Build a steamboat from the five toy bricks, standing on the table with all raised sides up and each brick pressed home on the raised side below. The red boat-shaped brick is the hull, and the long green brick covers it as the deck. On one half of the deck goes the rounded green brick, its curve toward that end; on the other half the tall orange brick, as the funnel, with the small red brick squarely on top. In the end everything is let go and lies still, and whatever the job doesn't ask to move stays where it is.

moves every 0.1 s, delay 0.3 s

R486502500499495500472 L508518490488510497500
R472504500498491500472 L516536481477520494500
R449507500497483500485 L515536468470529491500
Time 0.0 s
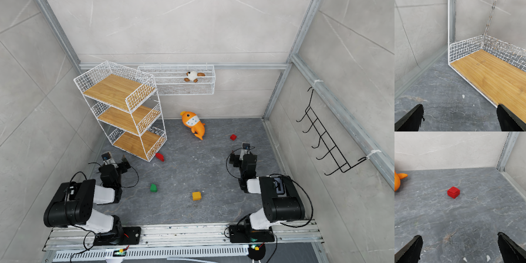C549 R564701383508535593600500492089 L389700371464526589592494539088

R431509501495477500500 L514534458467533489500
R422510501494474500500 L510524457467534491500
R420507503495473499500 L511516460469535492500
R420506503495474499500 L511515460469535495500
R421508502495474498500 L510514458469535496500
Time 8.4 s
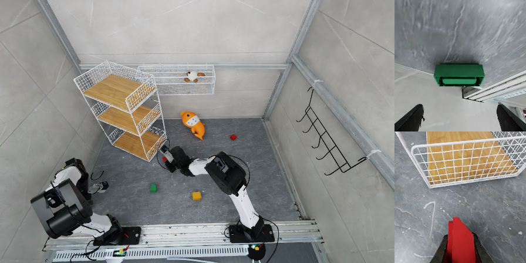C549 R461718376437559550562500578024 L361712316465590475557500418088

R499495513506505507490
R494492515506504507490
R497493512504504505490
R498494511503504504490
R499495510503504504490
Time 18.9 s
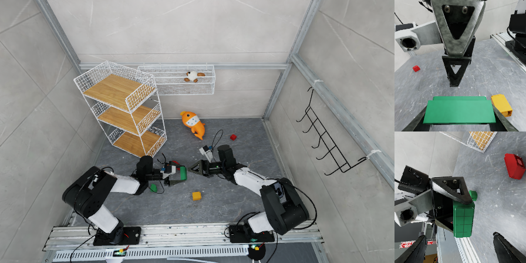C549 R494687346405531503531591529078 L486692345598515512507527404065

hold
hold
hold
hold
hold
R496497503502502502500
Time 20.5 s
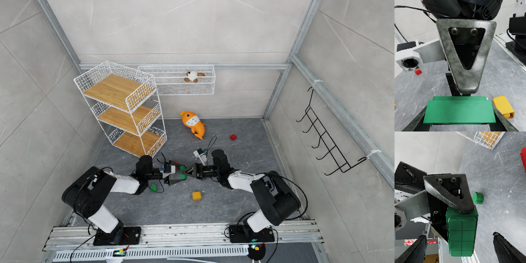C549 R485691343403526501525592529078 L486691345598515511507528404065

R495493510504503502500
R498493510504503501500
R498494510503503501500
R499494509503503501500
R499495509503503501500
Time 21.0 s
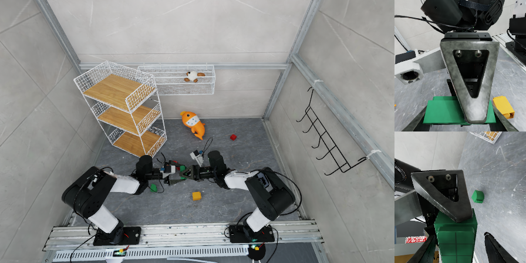C549 R483692342403526499524592529057 L486691345598515511507528404065

R499496508503503501500
R500497506502503501500
R500498504
R500498502
hold
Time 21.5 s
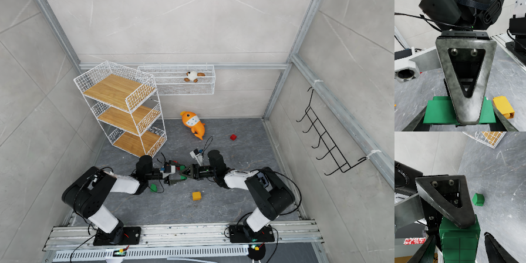C549 R482691344403525501524592531057 L486691345598515511507528404064

hold
hold
hold
R501500499500499500460
R501500499500499500460
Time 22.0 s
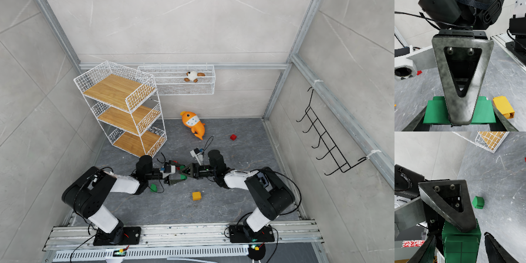C549 R482690345403525503524592531057 L486691345598515511507528404064

R501500499500499500463
R500499499500499500470
R500499498500499500470
R500499498500499500470
L500500500500500500524
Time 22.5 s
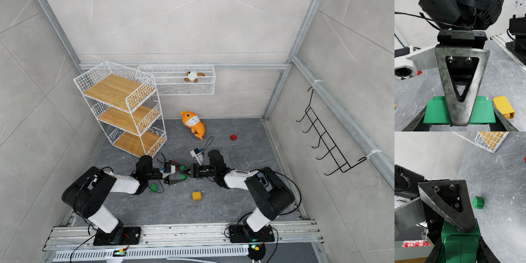C549 R482691345403525503524592531032 L486691345598515511507528404064

L500500500500500500524
L500500500500500500521
hold
R500498500
R500498500
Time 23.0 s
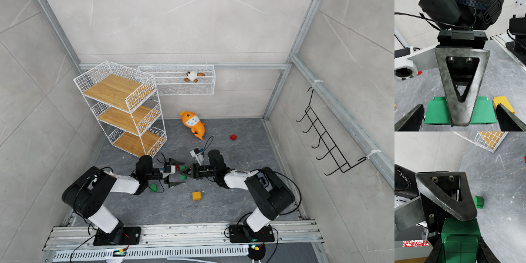C549 R482691345403525502525592530032 L486691345598515511507528404087

R500497501
R500497501
R513503492500497497490 L492502499499498500500
R526509484499495494490 L485503498498497501500
R530514477502484490490 L472507499494490504500
R530521471504473486490 L463513497489485507500
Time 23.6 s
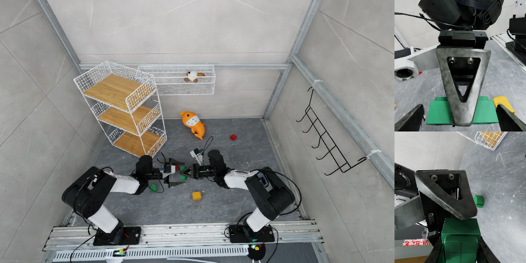C549 R482691344403525501524592531032 L486690345598514511507528404087

R518525472505466484490 L452519501484475510500
R511524474506464484490 L446526506479468512500
R509528473505463483490 L443531510476463511500
R509529472505463482490 L443535512474461510500
R509528475506463481490 L444537511472460508500
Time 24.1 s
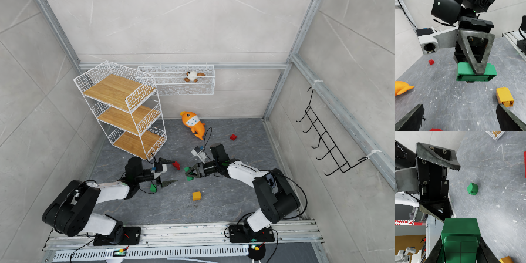C549 R489690343410539482525582552032 L471688347593519532527525407087

R507527475508463480490 L443537511472459506500
R508528477509463479490 L443533511474459504500
R509528479510464478490 L442532510475460502500
R510529482511464478490 L453527508480468500500
R510529484512465478490 L463521507486476499500
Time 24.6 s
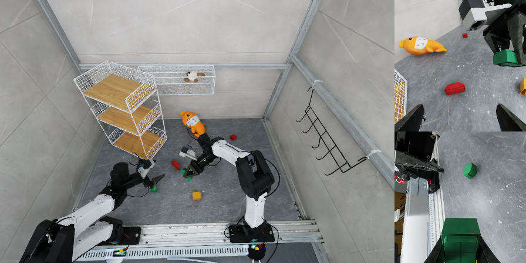C549 R486696343431559458511566575032 L451690353567533566567510426087

R510529486514465478490 L478517503490486500500
R510530488515466478490 L488513501493492500500
R509530490518466479490 L494510499495496500500
R508530493520467480490 L496507499497497500500
R507531495522468482490 L497506500497497500500
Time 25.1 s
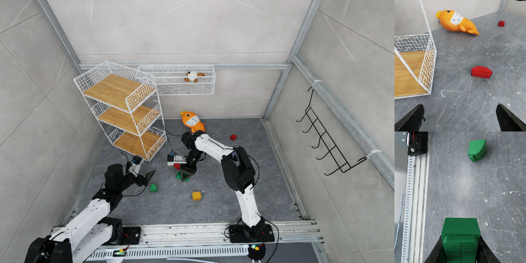C549 R482701342463581455484543589032 L438695355547543577585501447087

R505531499524469483490 L498506500498498500500
R501533502527470486490 L498506499
R498533506529470488490 L500505499
R499536502528472491490 L500505499
R501533500528474493490 L500505499
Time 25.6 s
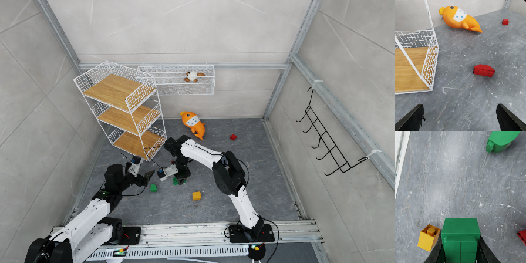C549 R477707341488596475452516586032 L438695355546544577586500449087

R509533495518483493490 L500504499
R513531493509491494490 L500502499
R513524497504497495490 L501501499
R513519498501499495490
R511513499501500495490
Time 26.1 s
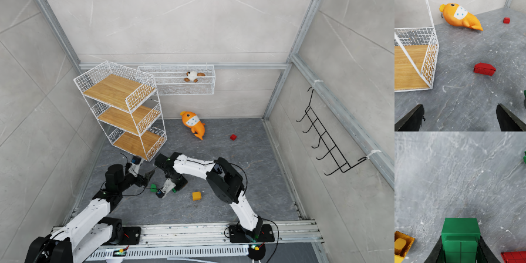C549 R475720338497600499428498570032 L437696355545545577586500449087

R511512498500501495490 L500498501
R514512496499501494490 L500498501
R516513495499501493490 L500498501
R517513494498501492490
R516512494498501492490
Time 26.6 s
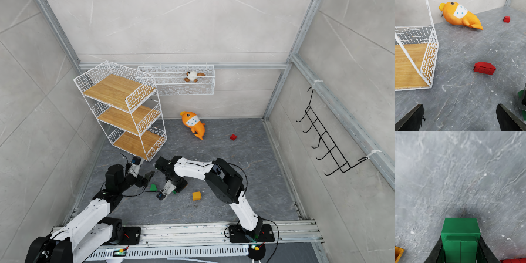C549 R475722339495600502428495569032 L437697355545546577586500449087

R516512495498501492490
R516512495498501492490
R516511494498501493490
R514510494498501494490
R509508496498501495490
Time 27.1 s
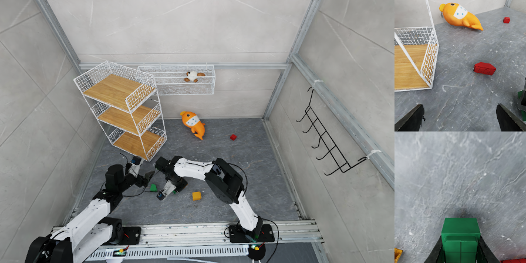C549 R475723339495600502428495569032 L437697355545545577586500449087

R504504498
R501502500
hold
hold
R499500500500501500528
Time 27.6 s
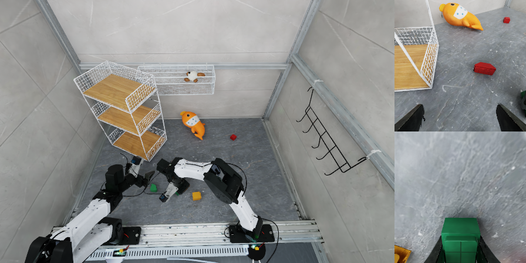C549 R479725338501600500427500569032 L437697355545545577586500449087

R499499500500500500528
R499499500500500500524
R498499501
R501492499499501500500
R505485496498501498500
R505470494496506499500 L510495509505502499500
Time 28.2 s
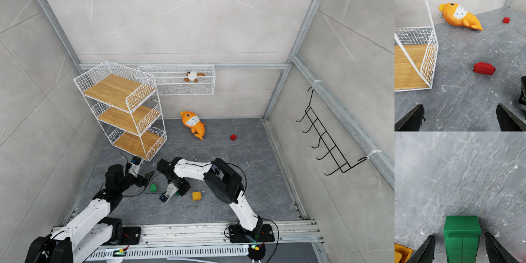C549 R479725337502600500428502569058 L437697355546545577586500449087

R502458493495510500500 L520490519510504498500
R512451491491525504500 L537498527510508498500
R524448487487538508500 L549507531508511498500
R538453486485546511500 L554514533506511498500
R543461486484550513500 L555514535506510498500
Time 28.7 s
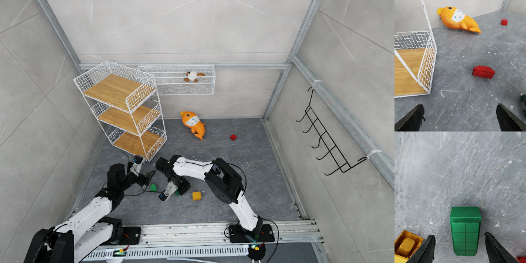C549 R480719336505600496434506575058 L442699358550544575583501445087

R541471484485549514500 L546510529506507498500
R536477484486548515500 L536511522503505499500
R531478486488547517500 L520504513503501499500
R529477490491547519500 L509499508
R528478491493547520500 L503496504
